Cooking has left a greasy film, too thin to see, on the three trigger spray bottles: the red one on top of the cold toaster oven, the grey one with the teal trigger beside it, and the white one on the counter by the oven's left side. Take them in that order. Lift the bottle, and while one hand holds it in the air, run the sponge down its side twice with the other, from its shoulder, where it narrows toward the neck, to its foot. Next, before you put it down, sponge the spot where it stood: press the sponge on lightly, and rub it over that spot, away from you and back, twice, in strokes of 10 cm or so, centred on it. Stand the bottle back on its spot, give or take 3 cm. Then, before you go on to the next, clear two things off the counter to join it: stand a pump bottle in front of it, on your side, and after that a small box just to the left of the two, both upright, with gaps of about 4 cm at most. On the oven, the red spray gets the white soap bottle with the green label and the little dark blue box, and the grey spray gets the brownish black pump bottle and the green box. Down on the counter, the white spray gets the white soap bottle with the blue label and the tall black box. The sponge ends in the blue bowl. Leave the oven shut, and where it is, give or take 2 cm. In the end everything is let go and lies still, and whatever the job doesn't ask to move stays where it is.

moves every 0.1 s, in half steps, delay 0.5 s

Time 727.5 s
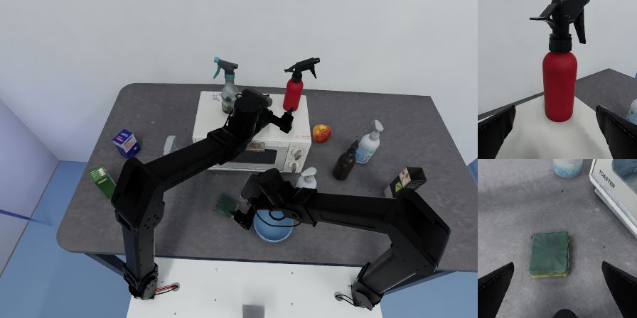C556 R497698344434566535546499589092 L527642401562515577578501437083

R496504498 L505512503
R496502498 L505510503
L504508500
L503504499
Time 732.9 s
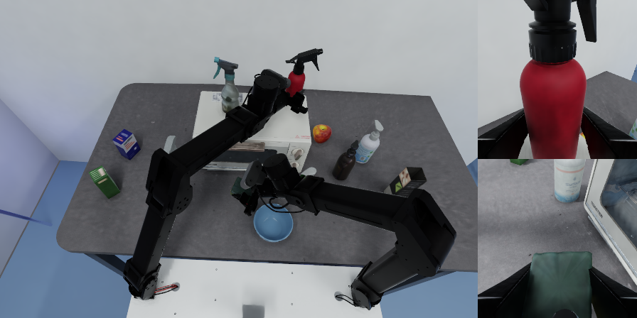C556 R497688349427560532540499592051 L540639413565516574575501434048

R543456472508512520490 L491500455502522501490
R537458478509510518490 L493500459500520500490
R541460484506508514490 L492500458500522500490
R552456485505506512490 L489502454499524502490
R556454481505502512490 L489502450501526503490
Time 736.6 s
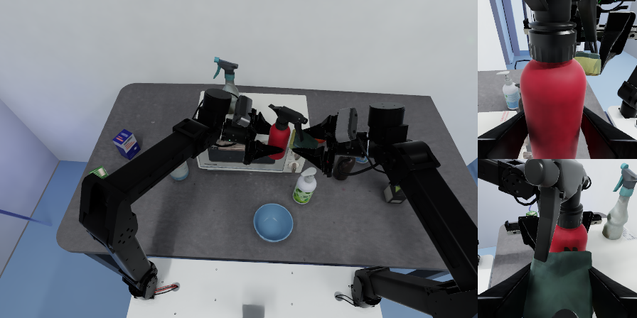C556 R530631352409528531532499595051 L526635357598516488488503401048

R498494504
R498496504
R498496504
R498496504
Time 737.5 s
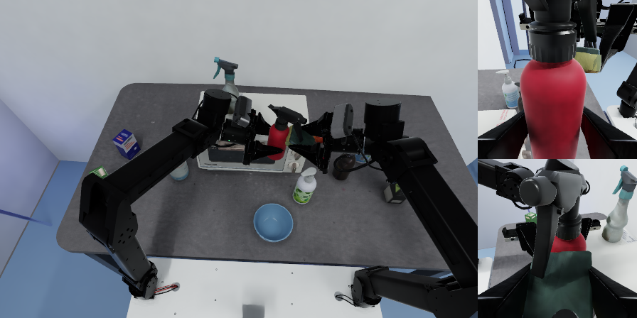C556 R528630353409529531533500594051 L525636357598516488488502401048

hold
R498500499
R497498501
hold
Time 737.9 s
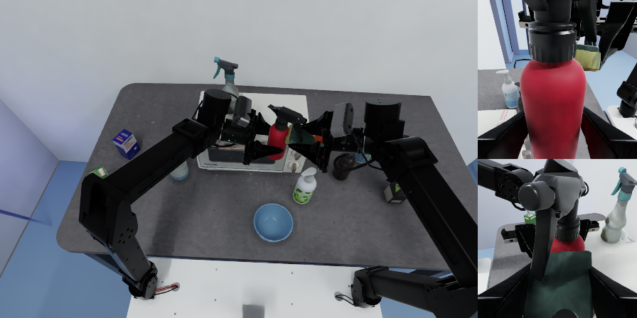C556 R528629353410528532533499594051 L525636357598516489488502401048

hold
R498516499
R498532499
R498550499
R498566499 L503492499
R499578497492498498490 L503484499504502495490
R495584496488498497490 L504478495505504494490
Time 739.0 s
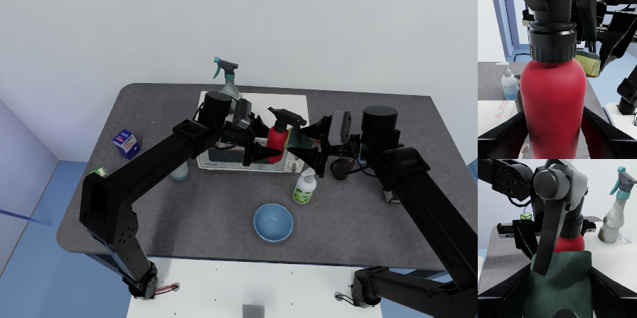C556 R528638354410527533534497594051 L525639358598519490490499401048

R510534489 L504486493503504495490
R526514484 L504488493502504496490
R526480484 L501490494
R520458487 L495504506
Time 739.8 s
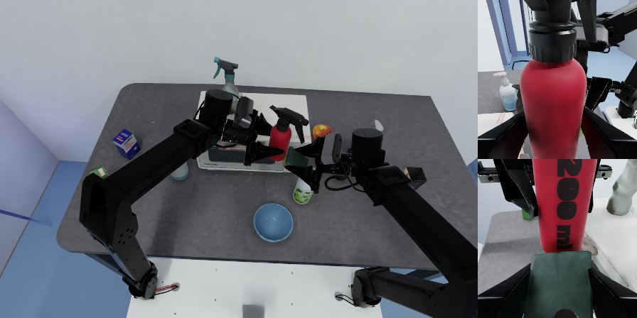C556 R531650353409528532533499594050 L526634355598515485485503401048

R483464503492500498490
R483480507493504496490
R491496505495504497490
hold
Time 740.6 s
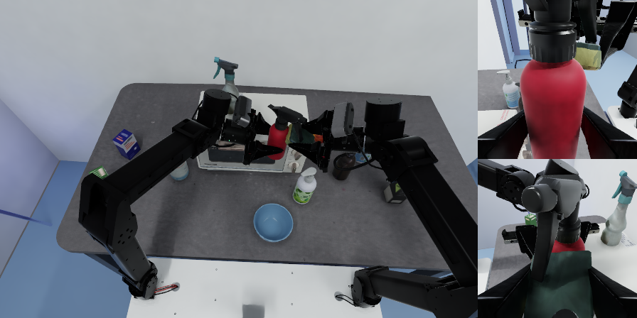C556 R528629353409528532533498594050 L525635358598516490489502401048

R500556496490498497490 L504486493504504497490
R497552496490498497490 L504484491504506495490
R497540496 L503486490502506496490
R497540496 L503490490502506496490
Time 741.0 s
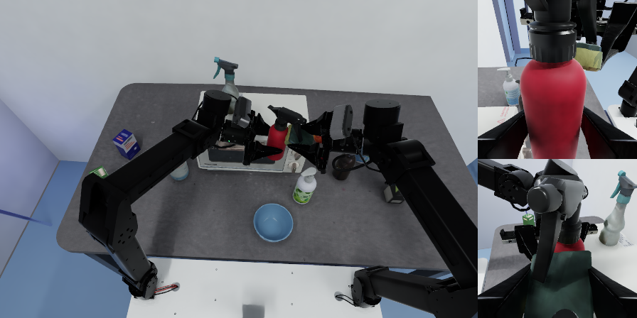C556 R528633354409526533533495594050 L525638358598518490490500400048

R497536496 L503492490502506496490
R497526496 L503490490502506496490
R497524496 L503490490502506496490
R498526495 L503492490502506496490
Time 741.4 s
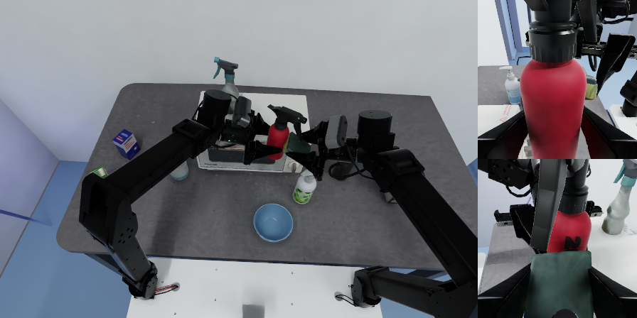C556 R528640354410527533533498594050 L525637359598518491491501400048

R496530494 L503490488502506496490
R496530494 L503490490502506496490
R495526496 L503492490502506496490
R495524496 L503492490502506496490
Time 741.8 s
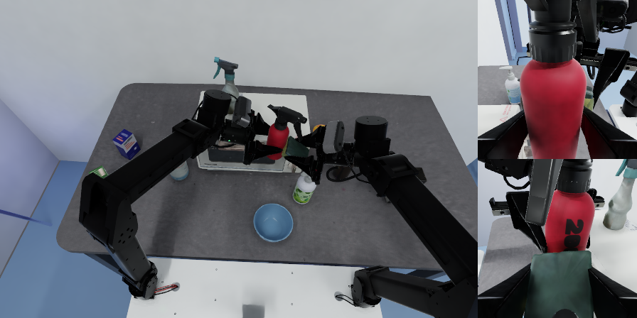C556 R528644354410527533533497594050 L525637359598518491491501400048

R496520494 L503492490502506496490
R496516494494498499490 L503490488502506496490
R496516494494498499490 L503492488502506496490
R496516494494498499490 L503492490502506496490
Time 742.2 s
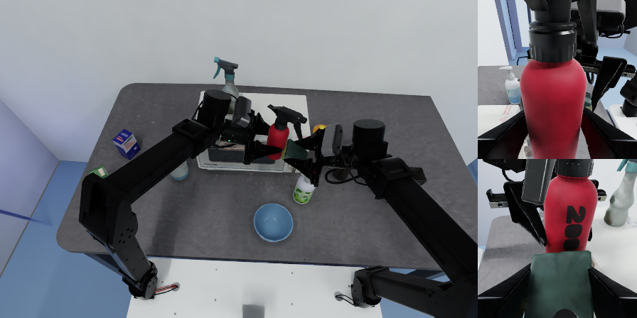C556 R528646354410527533533497594050 L525637359598518491491501400048

R496514494494498499490 L503490488502506496490
R496514494494498499490 L503490488502506496490
R496514494494498499490 L503490488502506496490
R496514494494498499490 L503490488502506496490
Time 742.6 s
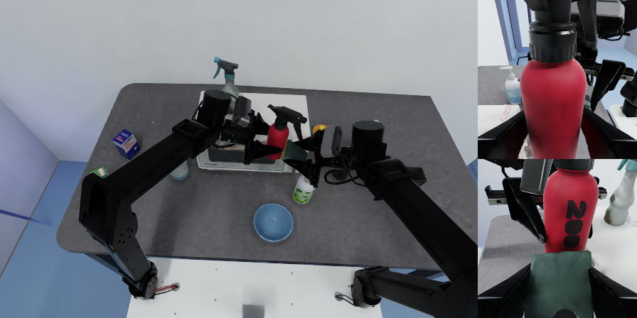C556 R528647354410527533533497594050 L525637359598518491491501400048

R496530494494498499490 L503490488502506496490
R496544494494498499490 L503490488502506496490
R515540487492498498490 L503490488502506496490
R534524481494498499490 L503490488502506496490
R545512484496502498490 L499492493
R551510492495506496490 L494502508
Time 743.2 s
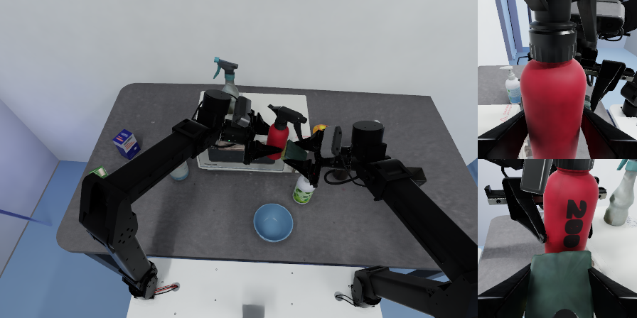C556 R528649354409526533533496594050 L525637359598518491491501400048

R536510513495514493490 L488508514498490504490
R520506532494520490490 L484506510498486504490
R509504558493528488490 L476500504498480504490
R505504572489536486490 L470494503497474501490
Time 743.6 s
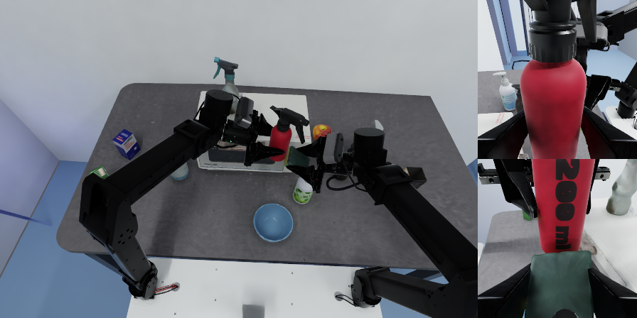C556 R534653353410528534535498594050 L526634356598515486486503401048

R504504578487540485490 L463490507497468501490
R509502578487542485490 L459490507497466501490
R511506577486542487490 L461492507497468501490
R512508575485542486490 L467494508497470501490
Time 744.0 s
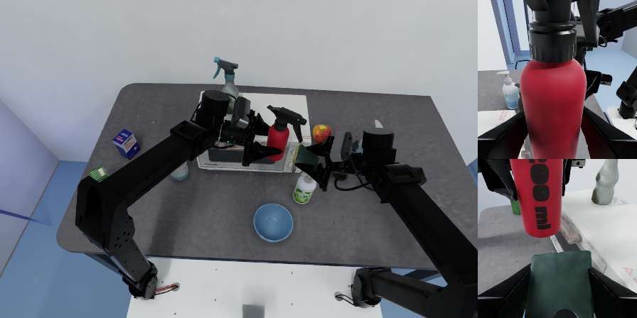C556 R537653358416533542544498590050 L524634356598516492492503400048

R511510572484542488490 L475498510497476501490
R512512571484542488490 L480500508499482502490
R511510568481542489490 L488504507499488502490
R511508568480542490490 L494506508499492502490
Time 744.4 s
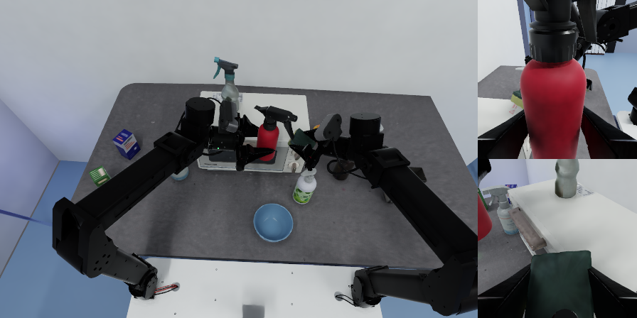C556 R537653375433545560566499575050 L516631355598516512512502401048

R513506564480540490490 L496508507
R515506561480538490490 L497506505
R514514549481534493490 L497506505
R515524538483530494490 L497504505
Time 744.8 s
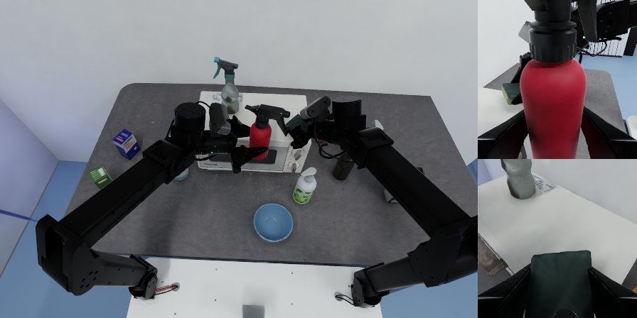C556 R537653387451554568581499559050 L513630355597516520520503402048

R514536522487520494490 L498502504
R513540511493512496490
R511536505495506497490
R510530507496506498490
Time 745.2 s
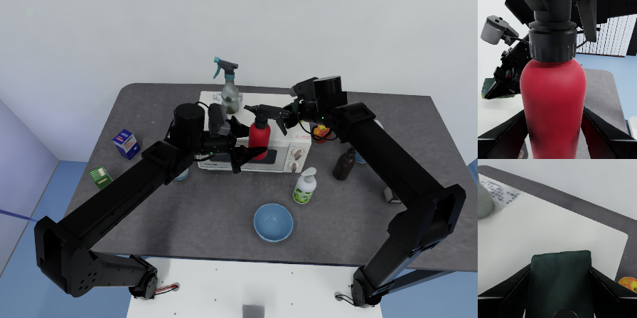C556 R537653400470563572592500538050 L512631356596516521521503402048

R511522505499506497490
R509520504
R510520503
R508522502
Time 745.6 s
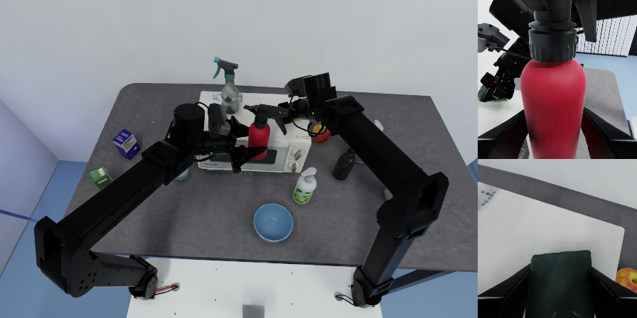C556 R538659401475566570594501533050 L512631356596517522522502402048

R510522503
R510516503
R512516499
R511516496495502497490
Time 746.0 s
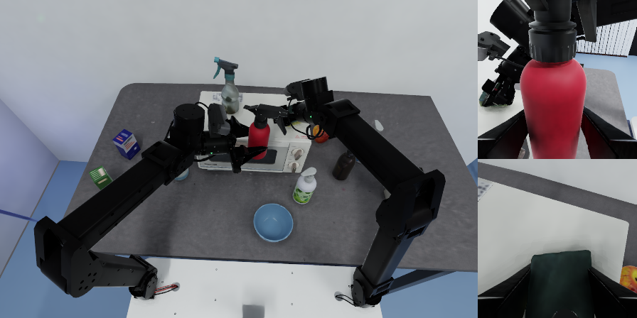C556 R538661402476566571595500532050 L512631356596517522522502403048

R511516496495502497490
R511516496495502497490
R511516496495502497490
R509514495495502497490
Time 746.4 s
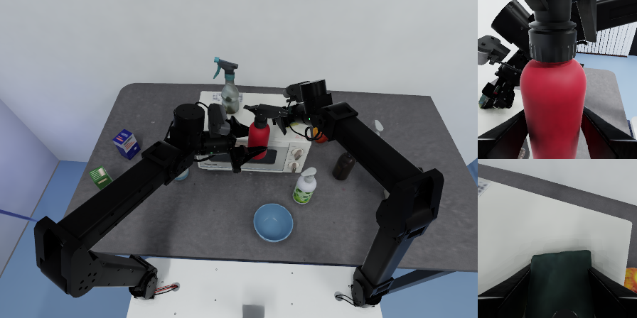C556 R538662402475565572595500532050 L512631356596517522522502403048

R509514495495502497490
R509514495495502497490
R509514495495502497490
R508512497
R506512496
R506510514
R507510532
R506508556
R501508567
R498510572
R496510572
R494510566
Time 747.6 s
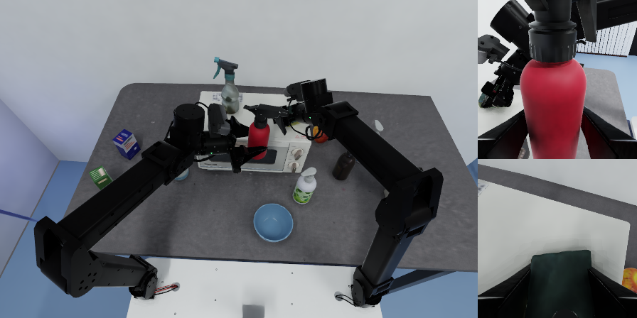C556 R539662407477566572595500530050 L512631356596517522522502403048

R493510559
R492510543
R492508530
R493510505
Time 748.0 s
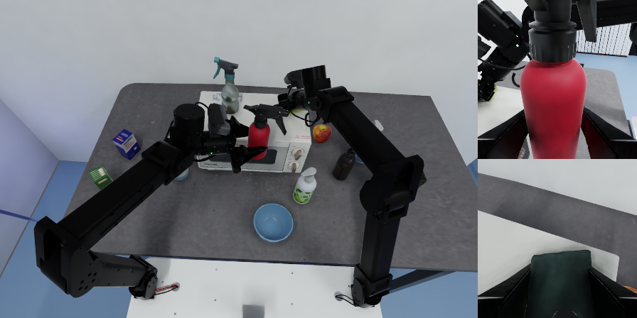C556 R540662419478566572596500529050 L512631356596517522522502403048

R492506485
R490506462
R489508441
R484512428497494496490
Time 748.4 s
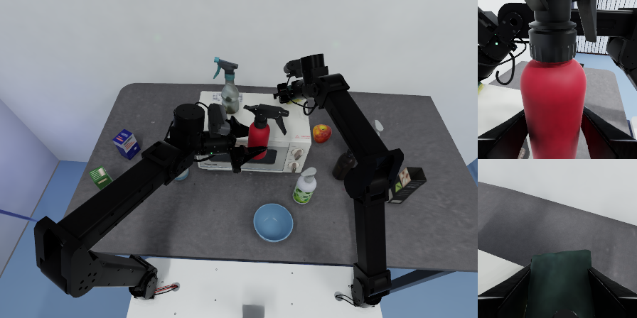C556 R541663428478567571596501529050 L512631356596517522522502403048

R481510424496494498490
R481512421496494500490
R481512420496496500490
R483512434
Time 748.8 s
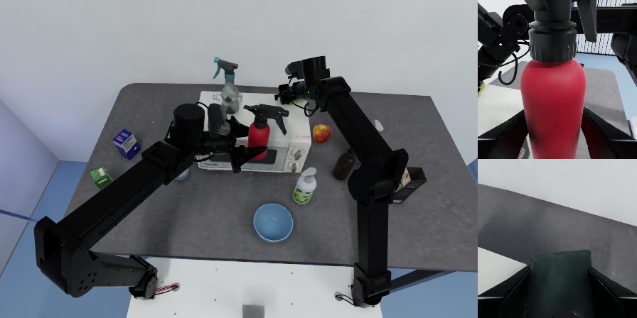C556 R542662423478565572596500529050 L512631356596517522522502403048

R483512445496494500490
R485510486497494501490
R487510518496494498490
R488508548498494499490
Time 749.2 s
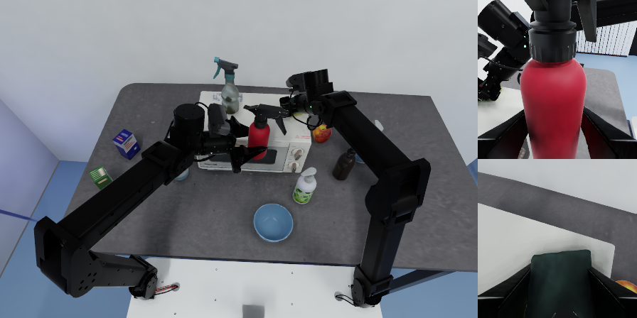C556 R541662409479565573596499529050 L512631356596517522522502403048

R493510565
R495508573
R495510573
R495510564
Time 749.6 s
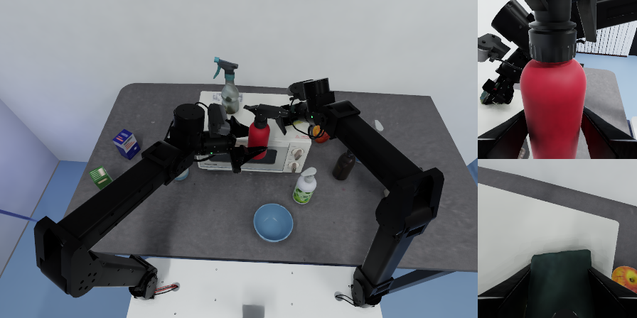C556 R540662407478566572596500529050 L512631356596517522522502403048

R500500500500500500490
R500500500500500500490
R496502485
R490502497
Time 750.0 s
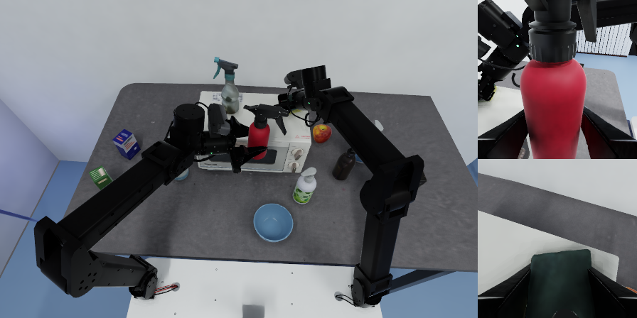C556 R541662419478565572596500530050 L512631356596517522522502403048

R490502497
R492500498
R492500498
R487502480
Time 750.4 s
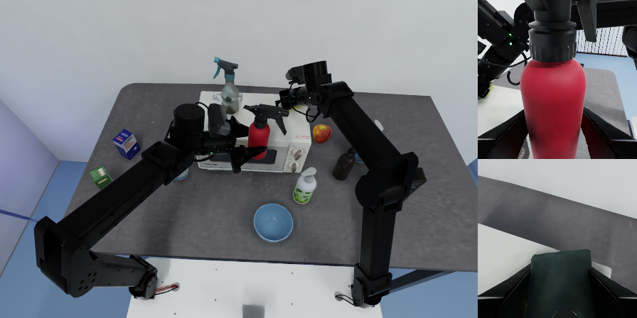C556 R542662420479567572596500529050 L512631356596517522522502403048

R486502464
R483502449498494499490
R480502446499492502490
R479502443499492502490
R480502450499494502490
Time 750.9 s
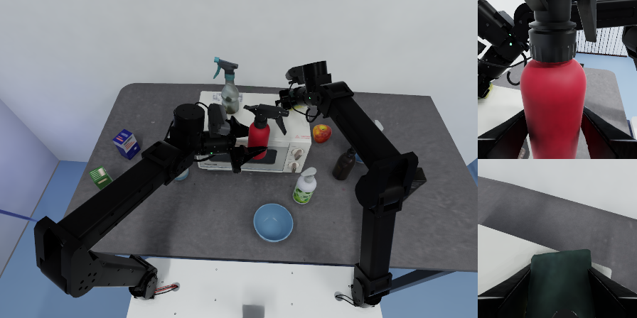C556 R542662419479566572596500528050 L512631356596517522522502403048

R482502464
R485500471
R488498470
R489498477
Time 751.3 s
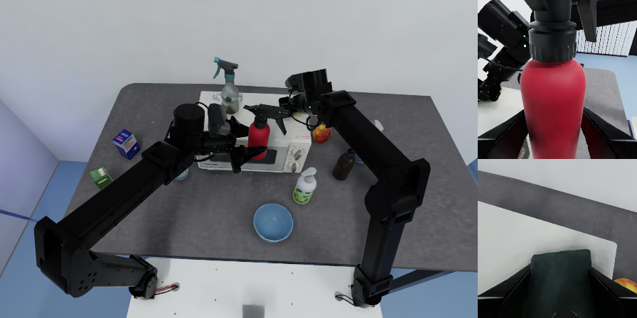C556 R541662409479566572596499529050 L512631356596517522522502403048

R490498488500496500525
R491496496500496500525
R488496497500494500520
R487498496499492502500
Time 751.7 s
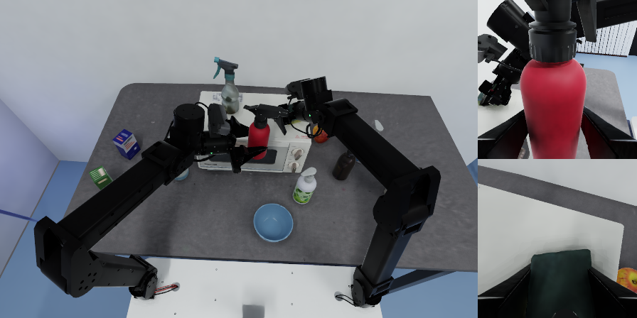C556 R539662403478566572596500529050 L512631356596517522522502403048

R486498497501492503500
R486498497501494503500
R490498497
R494494499507498504500
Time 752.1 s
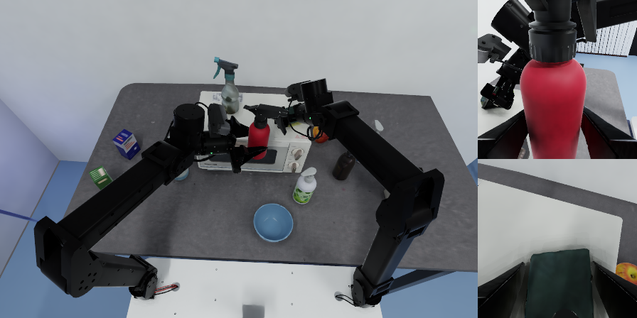C556 R540662402480567572596499528073 L512631356596517522522502403048

R497492501515498505500
R499488502523500507500
R498486504527500509500
R499488506527500509500
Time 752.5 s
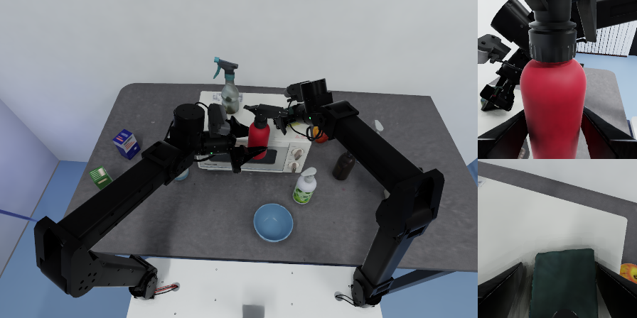C556 R538662402477567571595500531074 L512631356596517522522502403048

R501488507527500509500
R501490507522502506500
R501494507515502505500
R504494506508502502460
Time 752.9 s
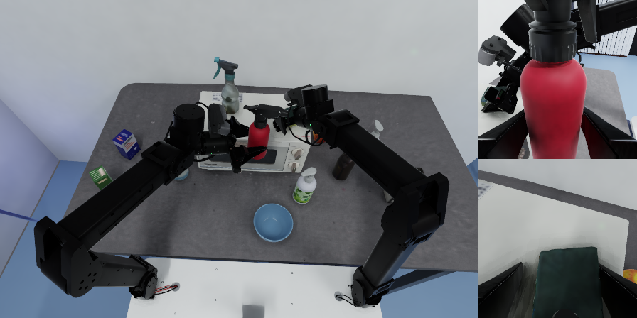C556 R538662401474558578595500531074 L512631356596517522522502403048

R505494504504502500460
R509494504502504501460
R511494505502506501460
R511494505502504501460
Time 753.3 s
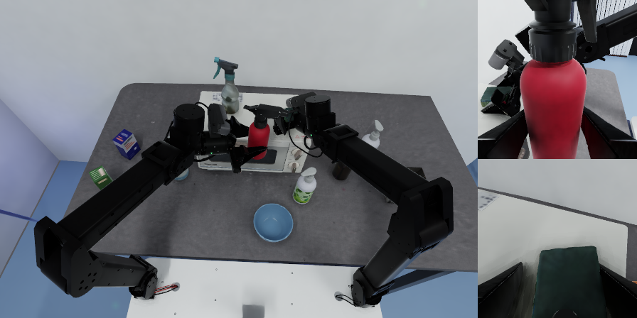C556 R537662402472547584595500532074 L512631356596517522522502403048

R511494505502506501460
R507500504
R509508504
R507510504
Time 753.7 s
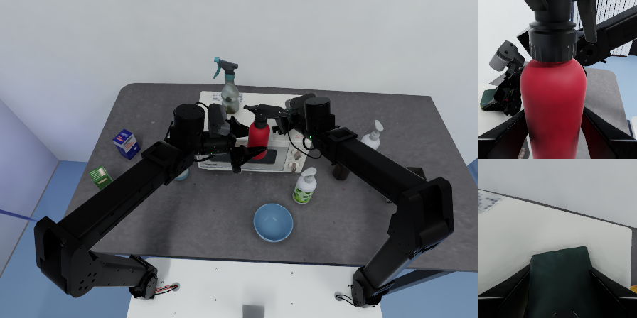C556 R536662402470546584594500534050 L512631356596517522522502403048

R505510503
R506510501
R506510501
R506510501
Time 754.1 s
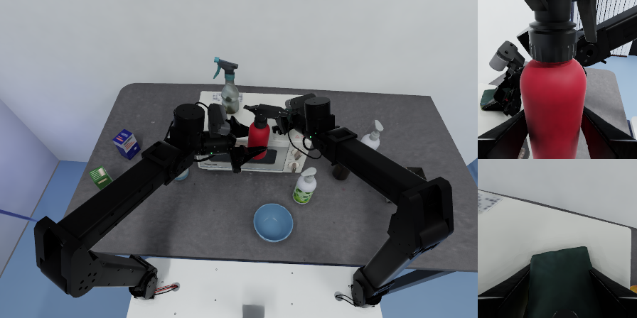C556 R536662402471545584594500533050 L512631356596517522522502403048

R506510501
R506510501
R506510501
R506510501
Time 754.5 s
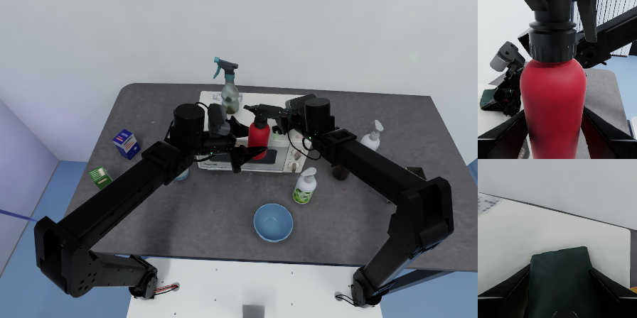C556 R536662403471544585594500533050 L512631356596517522522502403048

R504508500
R504508500
R506506516
R506504529
R505504540
R503504544
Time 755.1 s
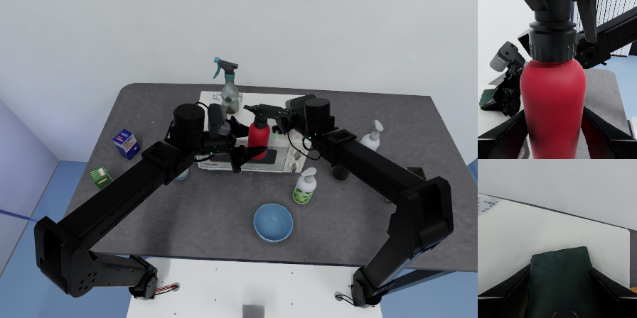C556 R537662403471544585595500532050 L512631356596517522522502403048

R501504547
R499504547
R499504547
R499504547
R499504547
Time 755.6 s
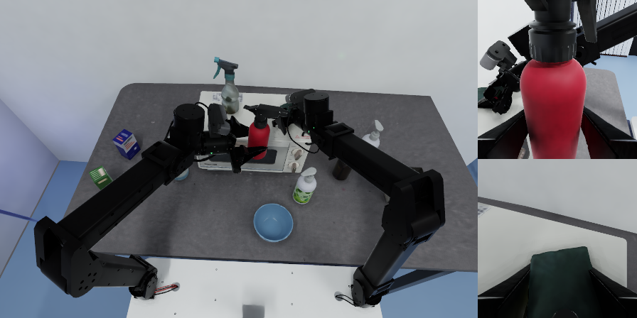C556 R538662412473544585595500530050 L512631356596517522522502403048

R498504546501496498490
R498504541
R499506538
R498506508
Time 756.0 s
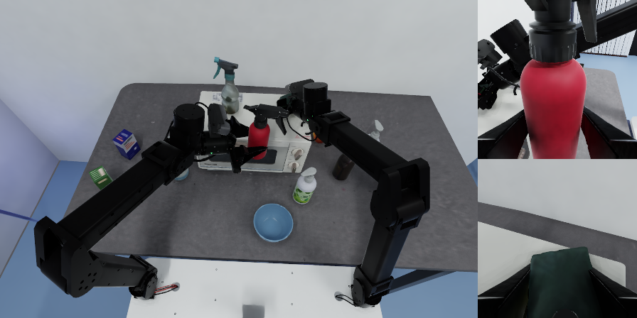C556 R538662421473545585595500530050 L512631356596517522522502403048

R497506479
R495506451
R494506435
R489506428496496498490
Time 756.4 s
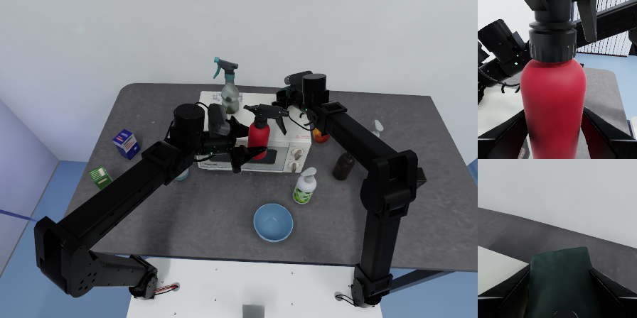C556 R538662429472544585595500531050 L512631356596517522522502403048

R489508428496494498490
R488508429496494500490
R488508429
R487508440
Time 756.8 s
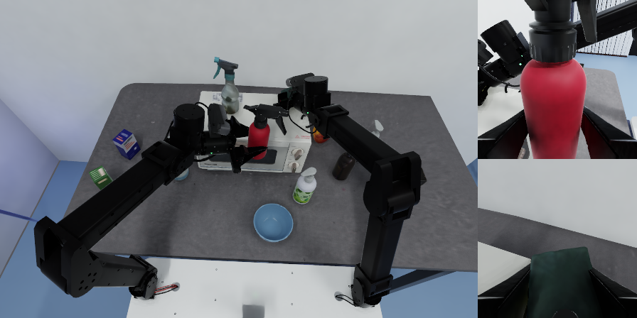C556 R540662420474543586596499529050 L512631356596517522522502403048

R488506452
R491506487
R492506516
R491504536
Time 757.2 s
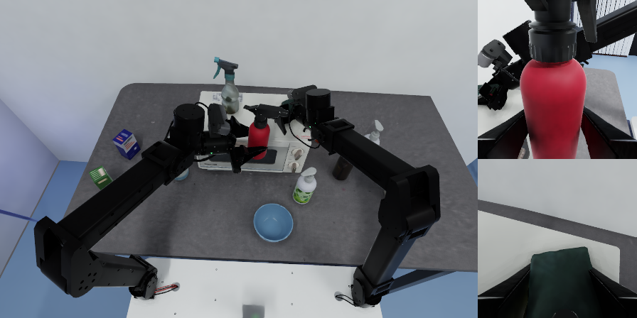C556 R539662408473544586595500530050 L512631356596517522522502403048

R495504542
R498504546
R499504547
R498504546
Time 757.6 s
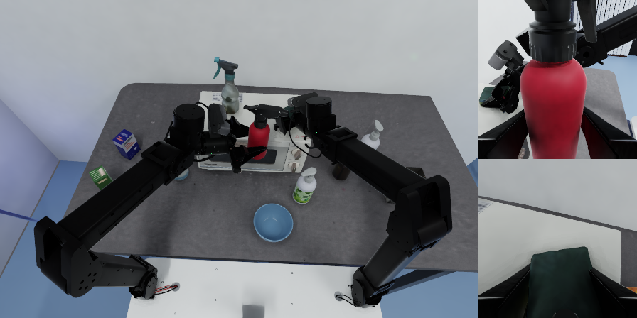C556 R538662407473544586595500530050 L512631356596517522522502403048

R498504546
R498504546
R499504547501498498490
R499504542
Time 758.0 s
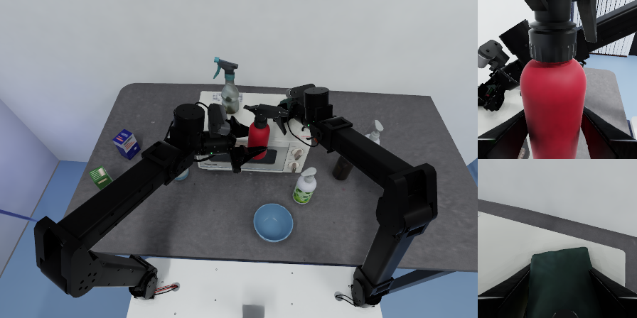C556 R538662415473544585595500530050 L512631356596517522522502403048

R499504538
R497506505
R498506477
R495504451
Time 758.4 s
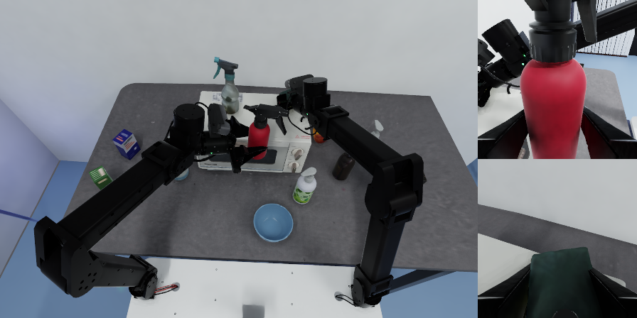C556 R538662426473544585595500531050 L512631356596517522522502403048

R493506437
R488506429496496498490
R487508427496494498490
R489508428497494501490
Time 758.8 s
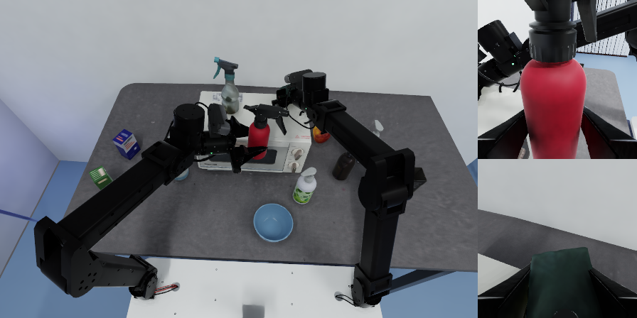C556 R539662428473543586595500530050 L512631356596517522522502403048

R489508432
R488506456
R488506465
R490506462
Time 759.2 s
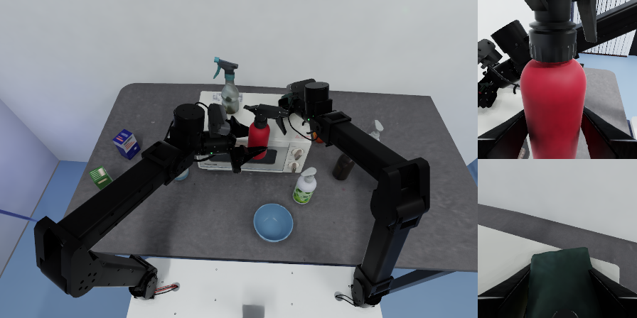C556 R539662414474544586596499529050 L512631356596517522522502403048

R490492471496496498490
R490476484
R491462491
R491448496
